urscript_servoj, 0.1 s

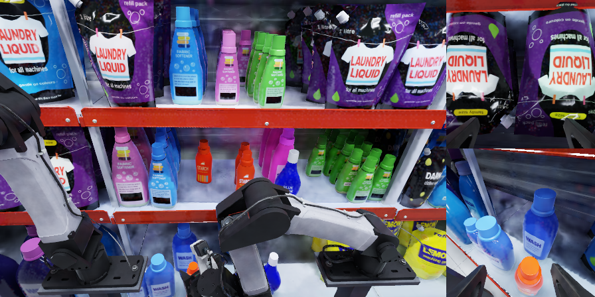R joints 95 157 52 75 52 28, 97 105 -118, 74 58 -32, 60 -80 -5, 74. L joints 95 94 82 -87 56 -78, 110 588 225, 83 -1 -56, 2 100 0, 92. Camera -326 40 519, 87 -3 -49, -3 -100 1
servoj([1.6530, 2.7457, 0.9098, 1.3052, 0.9013, 0.4897]) # right
rq_move(50) # right
servoj([1.6645, 1.6456, 1.4329, -1.5180, 0.9800, -1.3597]) # left
rq_move(0) # left

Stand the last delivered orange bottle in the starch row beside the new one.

servoj([1.6280, 2.8425, 0.9799, 1.2968, 0.9768, 0.4773]) # right
rq_move(51) # right
